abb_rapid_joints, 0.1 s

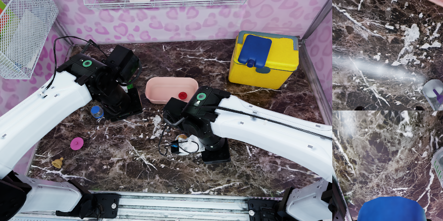R joints 58 97 80 -86 10 -35, 157 -106 146, 1 -29 -96, 100 6 -1, 53. L joints -31 87 78 -71 0 -48, 258 152 174, 13 -7 -99, 29 -95 11, 44. Camera -4 -8 699, 46 9 -88, 4 -100 -8
T_ROB_R: MoveAbsJ [58.0,97.3,80.5,-86.1,9.7,-34.7], vmax, fine, tool0;
T_ROB_R: g_MoveTo 53.3;
T_ROB_L: MoveAbsJ [-30.6,87.3,78.3,-71.3,-0.4,-47.6], vmax, fine, tool0;
T_ROB_L: g_MoveTo 44.3;

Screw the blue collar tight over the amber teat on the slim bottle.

T_ROB_R: MoveAbsJ [64.0,96.9,77.0,-84.0,6.4,-25.2], vmax, fine, tool0;
T_ROB_R: g_MoveTo 12.0;
T_ROB_L: g_MoveTo 45.6;
